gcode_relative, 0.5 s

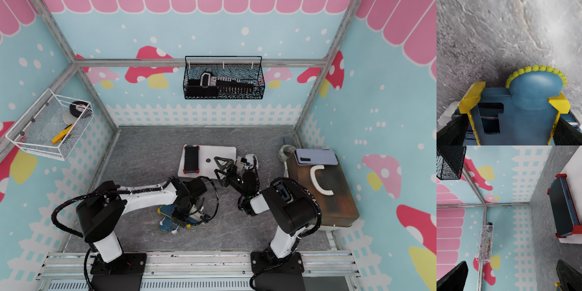R 353 -72 172, 70 72 0, 0 0 -100, 99. L 187 60 30, 2 0 -100, -91 42 -2, 90. Camera -115 -71 896, 63 -1 -78, -1 -100 1

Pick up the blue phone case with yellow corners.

T1 G91 G1 X0.0 Y0.0 Z0.0 A0.0 B0.0 C0.0 S99.8
T2 G91 G1 X0.0 Y-0.2 Z0.2 A-0.3 B0.0 C0.1 S68.3
